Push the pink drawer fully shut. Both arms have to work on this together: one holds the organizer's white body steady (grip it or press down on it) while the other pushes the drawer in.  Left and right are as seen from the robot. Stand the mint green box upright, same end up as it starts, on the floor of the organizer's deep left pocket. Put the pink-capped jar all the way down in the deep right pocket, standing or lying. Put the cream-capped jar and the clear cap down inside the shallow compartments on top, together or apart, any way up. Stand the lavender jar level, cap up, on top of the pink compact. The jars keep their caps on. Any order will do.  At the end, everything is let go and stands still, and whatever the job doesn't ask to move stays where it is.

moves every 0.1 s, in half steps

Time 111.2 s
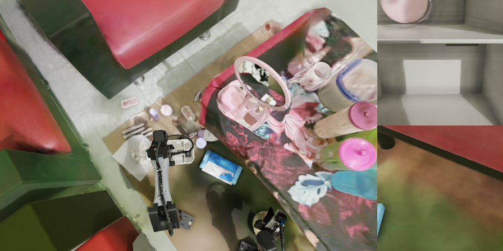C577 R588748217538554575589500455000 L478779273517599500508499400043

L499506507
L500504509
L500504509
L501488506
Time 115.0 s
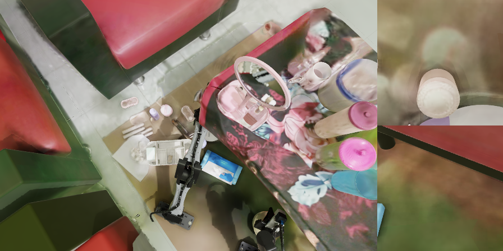C577 R588748217538554575589500455000 L522789320507599513598496478059

L502542504493500504500
L503558505490500503500
L503562505490500503500
L502548504492500502500
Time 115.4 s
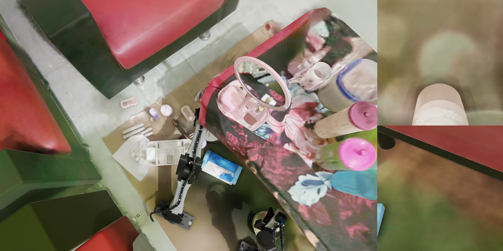C577 R588748217538554575589500455000 L522797320505600507598497479060

L504534507495500503500
L504514507
L502504504
L498498496
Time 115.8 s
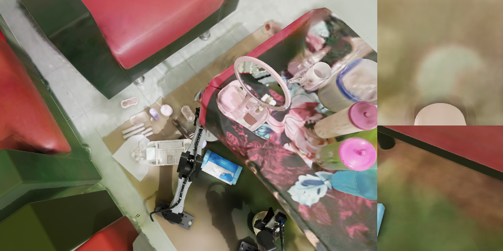C577 R588748217538554575589500455000 L522801321504600506598497479060

L498498496
hold
hold
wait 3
L501500497499500498460
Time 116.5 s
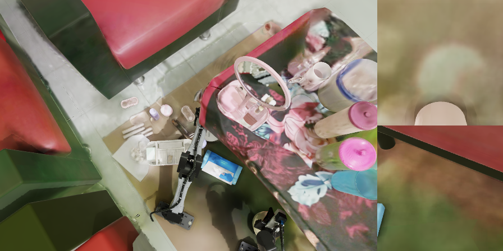C577 R588748217538554575589500455000 L522801321504600506598497479050

L499500498499500498460
L501500497499500498460
L501498497500502500464
L501498497500502500464
